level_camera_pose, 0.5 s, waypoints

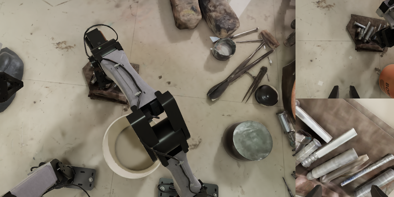R -126 702 265, -10 99 10, 93 6 36, 67. L -343 488 171, 23 89 40, 97 -20 -12, 16. Camera 749, 0 97 26, 100 0 0
R469675316490599510593506536067 L414622293523589540597480488016

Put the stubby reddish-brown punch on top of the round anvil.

R459670318472595516564506577067 L414622293523589540597480488014
